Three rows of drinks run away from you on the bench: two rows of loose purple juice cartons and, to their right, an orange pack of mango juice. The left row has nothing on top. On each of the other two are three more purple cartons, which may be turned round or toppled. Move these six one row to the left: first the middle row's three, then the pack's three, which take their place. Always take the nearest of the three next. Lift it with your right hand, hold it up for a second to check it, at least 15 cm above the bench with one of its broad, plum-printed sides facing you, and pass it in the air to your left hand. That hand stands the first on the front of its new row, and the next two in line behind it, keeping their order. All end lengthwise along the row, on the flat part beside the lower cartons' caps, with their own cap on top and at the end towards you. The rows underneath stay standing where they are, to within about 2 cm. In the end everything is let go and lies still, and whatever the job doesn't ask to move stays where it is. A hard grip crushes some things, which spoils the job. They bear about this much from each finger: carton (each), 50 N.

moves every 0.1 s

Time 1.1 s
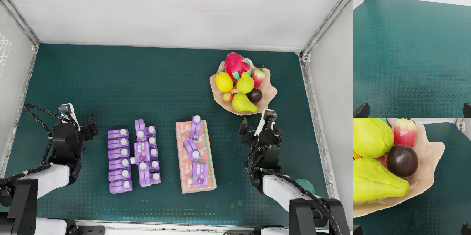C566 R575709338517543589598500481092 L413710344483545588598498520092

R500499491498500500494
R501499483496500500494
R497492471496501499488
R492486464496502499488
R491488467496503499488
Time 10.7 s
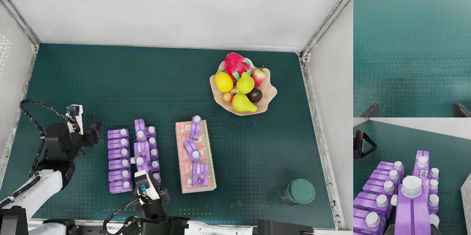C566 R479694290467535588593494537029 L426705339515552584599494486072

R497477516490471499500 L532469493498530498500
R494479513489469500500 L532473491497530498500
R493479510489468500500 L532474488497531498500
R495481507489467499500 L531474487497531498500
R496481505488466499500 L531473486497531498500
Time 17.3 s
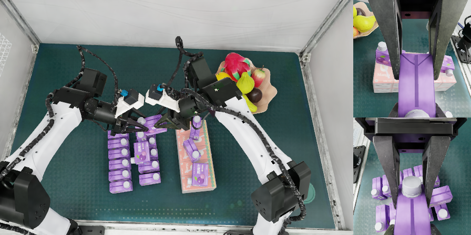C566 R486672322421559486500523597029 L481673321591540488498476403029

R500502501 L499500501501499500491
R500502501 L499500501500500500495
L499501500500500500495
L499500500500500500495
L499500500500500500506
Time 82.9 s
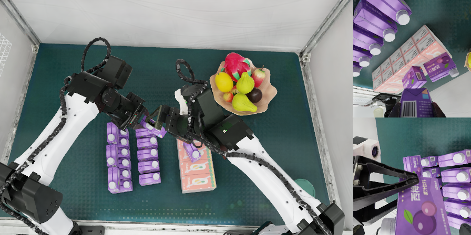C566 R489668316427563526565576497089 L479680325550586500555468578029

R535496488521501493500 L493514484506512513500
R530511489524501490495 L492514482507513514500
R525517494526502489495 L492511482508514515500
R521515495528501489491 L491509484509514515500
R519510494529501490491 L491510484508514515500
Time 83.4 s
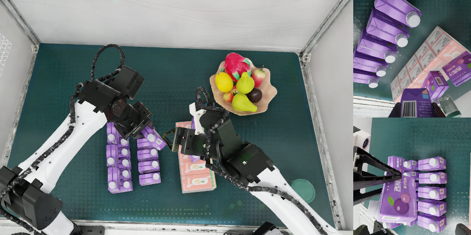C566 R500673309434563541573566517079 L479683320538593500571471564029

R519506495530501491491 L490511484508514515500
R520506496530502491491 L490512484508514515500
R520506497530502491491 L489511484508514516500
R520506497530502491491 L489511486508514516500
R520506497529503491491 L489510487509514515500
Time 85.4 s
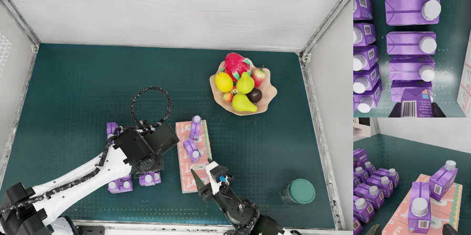C566 R520692296447521582584500555057 L479698300500599515599498512029

R504510504500503499500 L490506501503500504500
R504510503500503499500 L491505501503500504500
R504507503500503500500 L491504502503500504500
R503503502 L492503502503500504500
R503501502500503501500 L491502502503500504500
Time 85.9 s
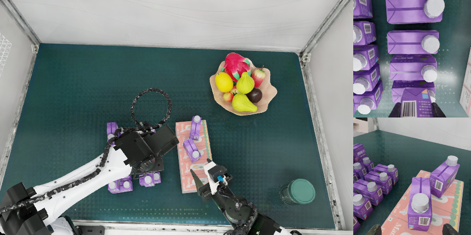C566 R520695296447523582584498555057 L479700299500599515599498512029

R504502502 L491502502503500504500
R504502502500503501500 L491502503503500504500
R505502502500503500500 L491502502503500504500
R504502502 L493501502503500503500
R504502502 L495500502
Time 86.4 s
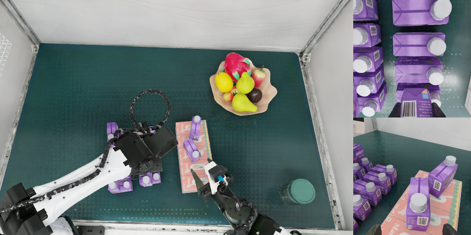C566 R520695297448523582584498554057 L477700299497599517599501512029

R502502501 L498499502
hold
hold
hold
hold
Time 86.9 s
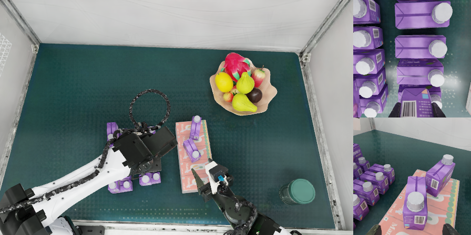C566 R521695297449523583585498553057 L477700300497598518599501512029

R497495504501501503500 L501503501500500500504
R495491509502502504500 L501506502501500499500
R490489519503504505500 L500511502
R486484527504506507500 L499515502
R485490528505506507500 L500514502501499499500
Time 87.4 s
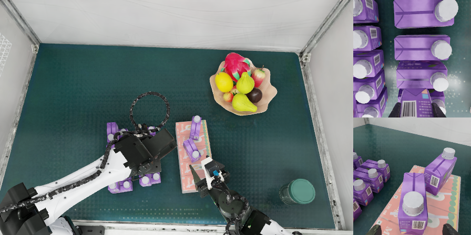C566 R520699300453526584587497550057 L476703300497598518599501512029

R484491525506505508500 L500512503
R488492518506503508500 L500510502501499500500
R491491514505502507500 L500508501
R494491511504502506500 L500505501
R495496508503501504500 L500504501
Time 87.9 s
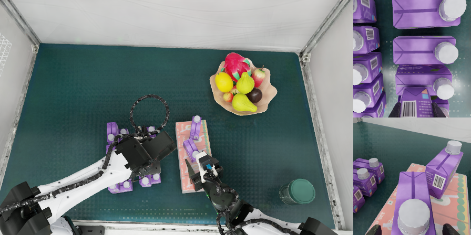C566 R517705306456526586589496546057 L476706300497598519599501512029

R496496506502501503500 L500502501
R497493505502501503500 L500502500
R498491504502501503494 L499502500499499500521
R498492504502501503494 L499502500499499500521
R498493503501501502488 L499502500499499500513
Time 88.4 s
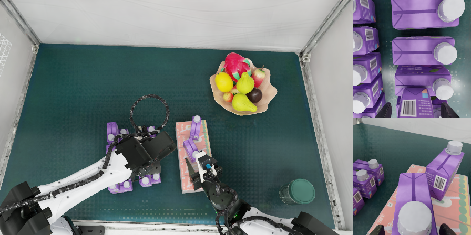C566 R516705307456525586589497546049 L476706300497598519599501512048

R498494503501500502488 L499502500
R498495503501500501488 L499502500
R498495503501500501488 L499502500
R497495502501500501488 L500502499
R497496501501499501488 L500502499
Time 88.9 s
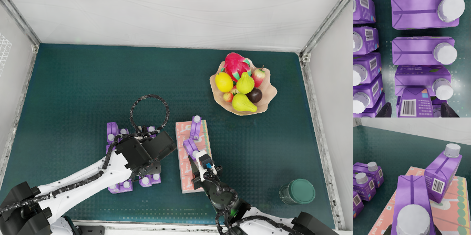C566 R516704307457524587589498545030 L476706300497598519599501512049

R498498501500500500488 L500502499
R498498501500500500488 L500502499
R498498501500500500494 L500502499
R499498500501500501494
R502500497499500498494 L498494497499500502500
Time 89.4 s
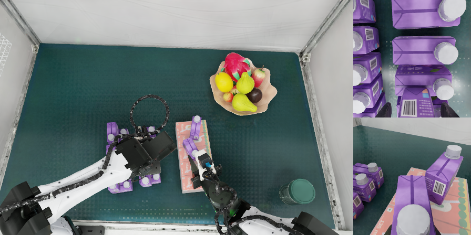C566 R516704308457525587589497545029 L476707300497598519599501512049

R504501495497499496504 L496487495498500503500
R499490492496494497500 L495470499498496500500
R492479490495489498500 L495454505499492496500
R478475494493482500500 L494444513500487490523
R469480496491476500500 L489441517500482487523
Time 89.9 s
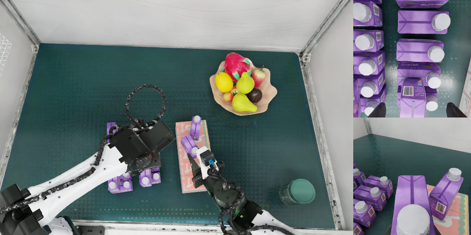C566 R514693308449523583585502552029 L476695303500598518598496519065

R468493498489473499500 L486444517500481486512
R470499497488471498500 L487448515500481486500
R475501494490474499500 L491459509500485489500
R474496494491474500500 L492460509500486489500
R473492494492473502500 L492457511501485488500
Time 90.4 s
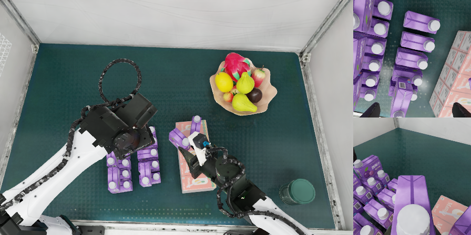C566 R506689311431531565570510570029 L472679311511597520590482540071

R476491495493475502500 L492459512502486489500
R475488496493474502500 L492460514502486489500
R474487495493472502500 L492461515502486489500
R479491494494477502500 L494470512501489491500
R479491494493476502500 L496477511501492493500
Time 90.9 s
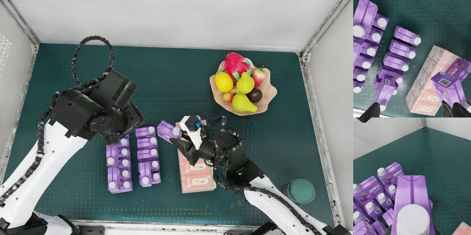C566 R498682316416531545551519584029 L468665317520594527579469553071

R478491493491474502500 L498484509500494495500
R474487498490472503500 L500487508500496496500
R475485498490472503500 L500491505501497497500
R482492491492476502500 L500494502
R486496490492479501500 L500495501
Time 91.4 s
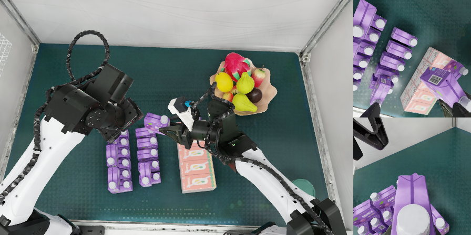C566 R490675321407530521529526592029 L468662319521594527576467556071

R489499489493482501500 L500495501
R490499493493485501500 L501495501
R492499494494487501500 L501495502
R495500492494489501500 L500496502
R496501493495490501500 L500498502
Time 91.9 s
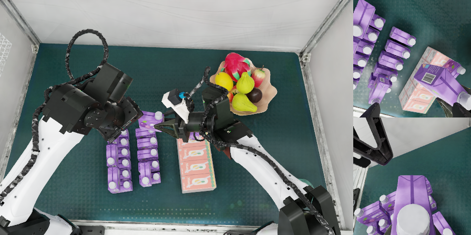C566 R486673322405529509518530594029 L468661319522594528575466557071

R496502494496492501500
R496501495496492501500
R496500497496493501500
R496500496497493501500
R498502494497493500500
